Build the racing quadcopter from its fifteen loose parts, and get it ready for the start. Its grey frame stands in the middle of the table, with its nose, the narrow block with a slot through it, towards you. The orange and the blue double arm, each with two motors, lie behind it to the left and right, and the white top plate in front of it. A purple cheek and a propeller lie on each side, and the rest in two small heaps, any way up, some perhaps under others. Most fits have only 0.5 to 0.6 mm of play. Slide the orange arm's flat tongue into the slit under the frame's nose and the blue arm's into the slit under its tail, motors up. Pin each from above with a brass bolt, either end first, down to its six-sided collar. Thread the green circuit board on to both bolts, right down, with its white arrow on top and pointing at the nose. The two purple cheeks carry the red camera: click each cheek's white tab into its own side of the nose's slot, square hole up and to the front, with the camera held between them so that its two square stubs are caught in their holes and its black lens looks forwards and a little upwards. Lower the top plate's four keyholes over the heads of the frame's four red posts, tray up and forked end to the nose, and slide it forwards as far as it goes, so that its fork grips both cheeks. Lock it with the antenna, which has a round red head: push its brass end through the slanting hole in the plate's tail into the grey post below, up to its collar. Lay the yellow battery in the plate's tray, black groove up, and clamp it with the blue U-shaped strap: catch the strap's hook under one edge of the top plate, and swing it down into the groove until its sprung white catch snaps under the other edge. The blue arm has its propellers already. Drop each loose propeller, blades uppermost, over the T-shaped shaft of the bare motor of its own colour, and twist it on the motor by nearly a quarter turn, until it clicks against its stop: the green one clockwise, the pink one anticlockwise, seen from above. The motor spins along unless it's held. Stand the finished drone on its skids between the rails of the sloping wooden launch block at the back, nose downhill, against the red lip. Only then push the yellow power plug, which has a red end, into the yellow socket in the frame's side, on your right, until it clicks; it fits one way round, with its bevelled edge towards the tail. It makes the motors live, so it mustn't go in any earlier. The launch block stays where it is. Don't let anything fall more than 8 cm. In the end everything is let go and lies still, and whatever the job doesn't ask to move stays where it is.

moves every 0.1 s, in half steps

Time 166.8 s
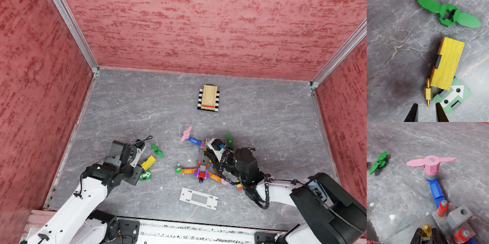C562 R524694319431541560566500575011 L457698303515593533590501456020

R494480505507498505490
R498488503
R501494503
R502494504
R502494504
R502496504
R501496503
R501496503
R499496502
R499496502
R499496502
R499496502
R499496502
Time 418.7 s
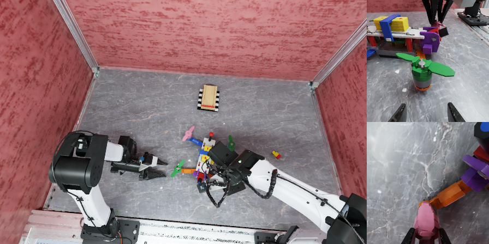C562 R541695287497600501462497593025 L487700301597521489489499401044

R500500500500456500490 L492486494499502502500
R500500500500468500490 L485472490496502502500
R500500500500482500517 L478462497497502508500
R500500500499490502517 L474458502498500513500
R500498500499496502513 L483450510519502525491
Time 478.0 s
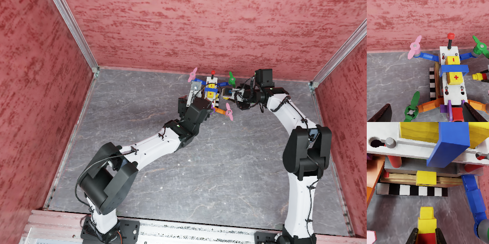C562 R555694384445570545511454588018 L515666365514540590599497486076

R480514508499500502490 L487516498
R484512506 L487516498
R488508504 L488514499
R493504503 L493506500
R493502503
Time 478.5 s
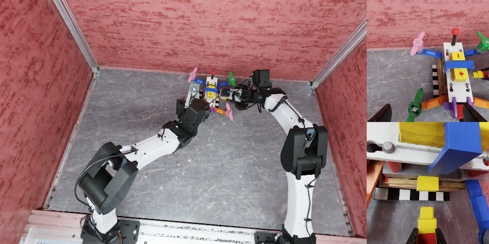C562 R553695384444571544511454588018 L513668365513541590599498487076

R493502503
R493502503
R494502501
R497504501
hold
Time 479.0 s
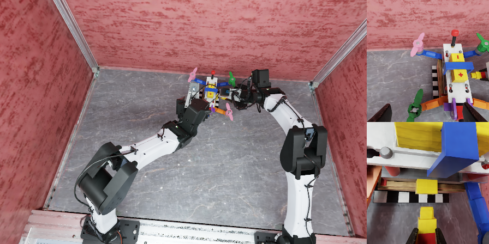C562 R552695384444570544512454588018 L513668365513541590599498486076

hold
hold
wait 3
R498502499496500499490
R498502496494502498490
R496504495490502498490
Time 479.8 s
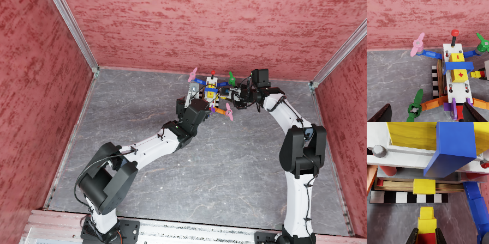C562 R552695385445570544512454588018 L513668365513541590599498486076

R496506488488502496490
R495506487488502496490
R496508485486502495490
R494504491490502498490
R492498497494502498490
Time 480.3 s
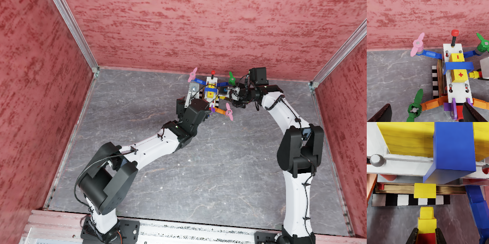C562 R551695385446573542512457589018 L513668365513541590599498486076

R496500495494500498490
R497502493
R500504493
R500506490
R501504491
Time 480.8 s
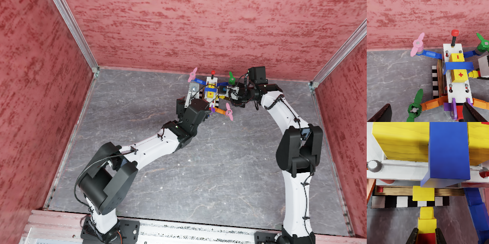C562 R551695385447573542512458590018 L513668365513541590599498486076

R501504491
R500502493
R501502496
hold
hold
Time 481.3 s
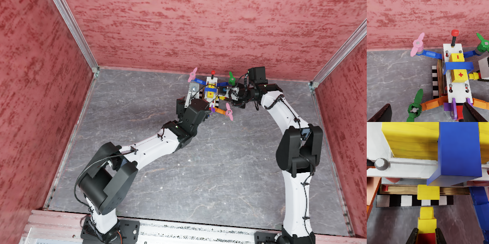C562 R551695384447574540512460591018 L513668365513541590599498486076

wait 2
R494498501
R489498502502502501490
R489498502
R492498502
R498498503
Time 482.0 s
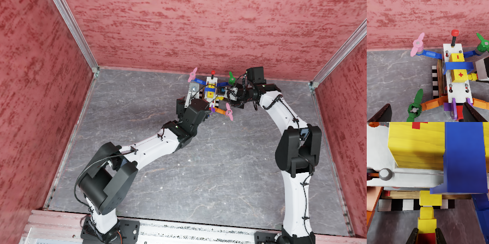C562 R549695384447575540512460591018 L513668365513541590599498486076

R502498504
R502498504
R502498504
R502498504
hold
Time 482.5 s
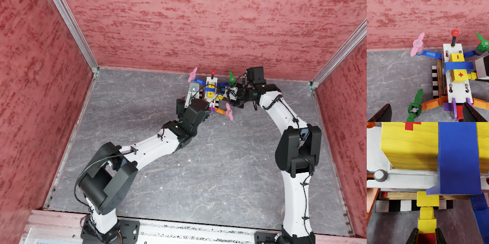C562 R549695385447574541513459590018 L513668365513541590599498486076

hold
hold
hold
R503496499
R500496500
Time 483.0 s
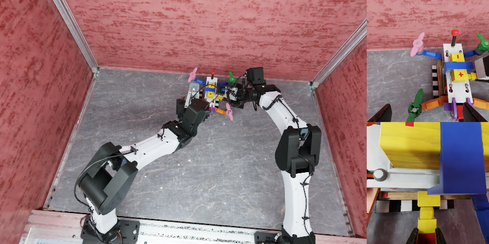C562 R549696384447574541513460591018 L513668365513541590599498486076

R500496500
R500494500
R500494500
R499494502501500498490
R498494503502500497490
R498494503
R495494504
R491494503
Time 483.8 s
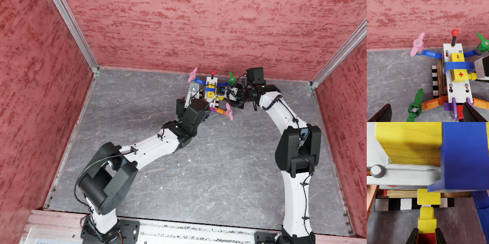C562 R550696385448575541513459590018 L513668365513541590599498486076

R486492503
R486492503
R487492501
R491492503
R493492503
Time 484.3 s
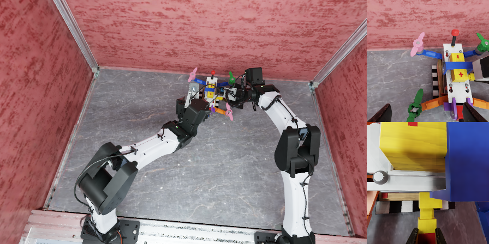C562 R549696384448575541513459590018 L513668365513541590599498486076

R493492503
R493492503
R493492503
R493492503
R493492503
R493492503
R494494501
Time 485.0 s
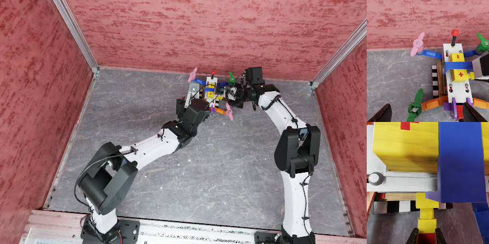C562 R549695385449575542513458590018 L513668365513541590599498486076

R494498498
R496500499
hold
hold
hold
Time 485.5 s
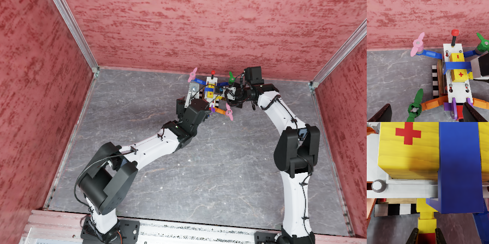C562 R548695385449575542512458590018 L513668365513541590599498486076

hold
R500502500
R497502498497498501490
R494504498
R492504497494496501490
R491504496494494501490
R488506496494494501490
R486506495497494501490
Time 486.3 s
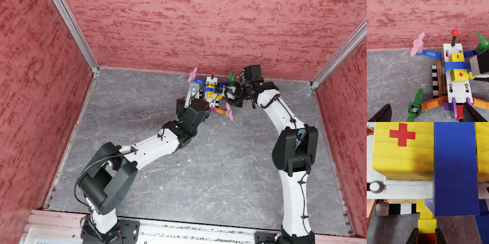C562 R548695385449576539512461591018 L513668365513541590599498486076

R483506496497492501490
R483504500499492502490
R479500505502492501490
R481502504503492502490
R485500504503494502490
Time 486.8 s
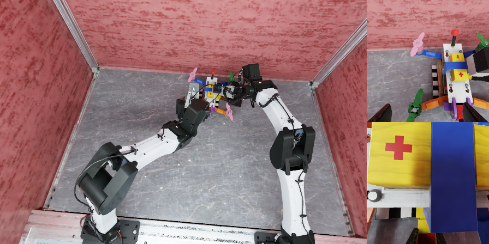C562 R547695385449577538511463592018 L513668365513541590599498486076

R488500504503494502490
R489500502503494502490
R489502502503494502490
R489500502503494502490
R489500502503494502490
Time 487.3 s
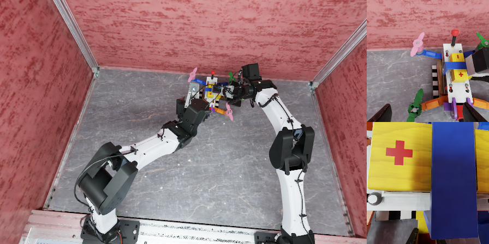C562 R546695385448577537511463592018 L513668365513541590599498486076

R492500502503496502490
R492500502
R492500502
R492502502
R493502500
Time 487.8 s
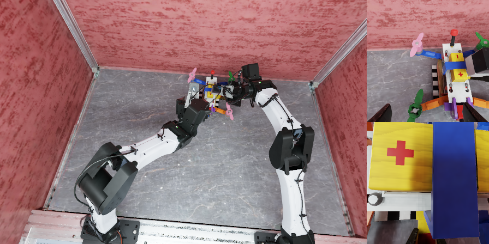C562 R546695386448577538510462592018 L513668365513541590599498486076

R493502500
R494502498
R497502498
R497502498
R497502498
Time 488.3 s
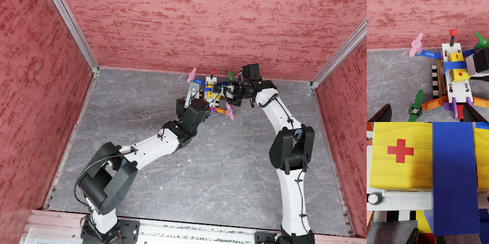C562 R546695386447576538510461592018 L513668365513541590599498486076

R497500498
R497500498
R497502498
R497500498
R497500498
R494500498499498497490
R494500498501496498490
R494500498501494498490
R491500499501494498490
R490500500501494498490
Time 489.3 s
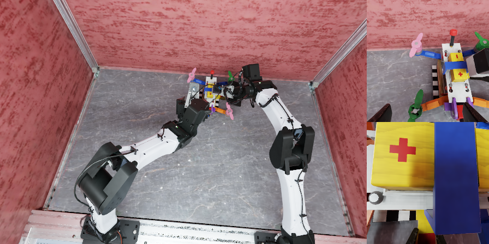C562 R546695386446576538509461592018 L513668365513541590599498486076

R491498503501494498490
R491498503501494498490
R492498502
R490498500
R492498502
R490498500
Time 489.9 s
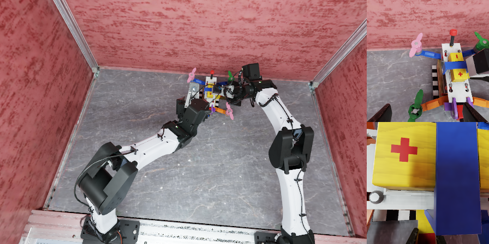C562 R546695386446576537507461592018 L513668365513541590599498486076

R490498500
R492498502
R492498502
R492498502
R493500500
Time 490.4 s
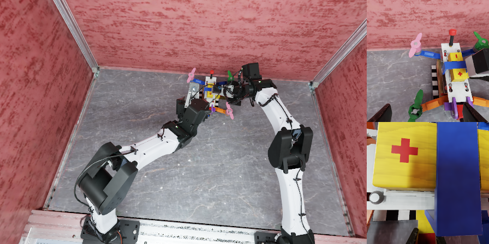C562 R546695386446576537506460592018 L513668365513541590599498486076

R493500500
R493498500
R493498500
R494500498
R494500498
R496500499
R496500499
R497500498
hold
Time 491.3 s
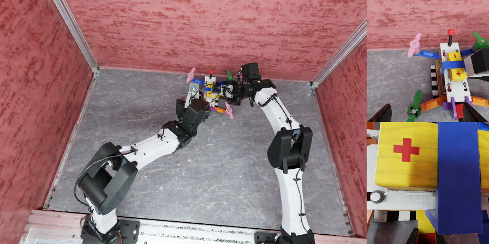C562 R545695386446576537506460591018 L513668365513541590599498486076

hold
hold
hold
hold
hold
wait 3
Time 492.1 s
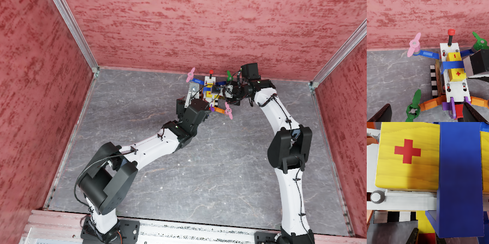C562 R545695386446576537506460591018 L513668365513541590599498486076

R501500498499500502514
R501500498499500502514
R502500497499500502512
R533510498495508494500
R549512503493512493500
